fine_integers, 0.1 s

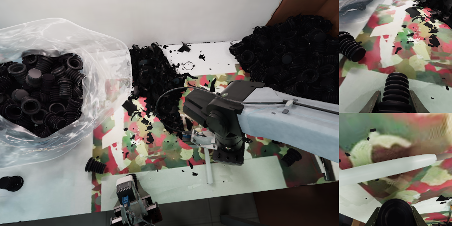R 244 -147 22, -10 -31 -94, 95 -30 0, 36. L 177 117 19, 84 20 -50, 23 -97 0, 34. Camera 148 48 541, 39 -7 -92, -9 -100 4
24424,-14716,2159,23537,17263,-4002,3578,17674,11701,1897,-26063,-3070,-15026,3425

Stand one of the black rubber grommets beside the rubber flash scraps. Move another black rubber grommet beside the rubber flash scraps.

24424,-14716,2159,23538,17261,-4002,2037,17620,11567,2088,-26130,-3108,-14955,1993
